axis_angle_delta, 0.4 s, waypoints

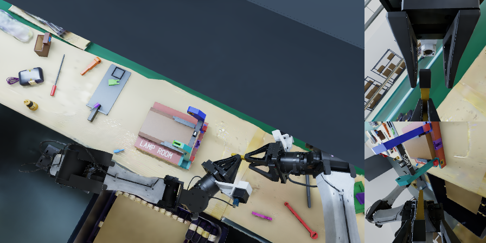R 259 -140 219, -27 79 -56, -29 -62 -73, 39. L 250 -104 202, 93 -36 -3, -26 -63 -73, 8. Camera 64 -26 1053, 24 12 -96, 45 -89 0

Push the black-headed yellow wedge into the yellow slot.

right position: 0.0 0.3 0.6; rotation: 0.21 -0.98 -0.01 2.4; gripper: 4.0
left position: 0.0 0.0 0.0; gripper: 0.0
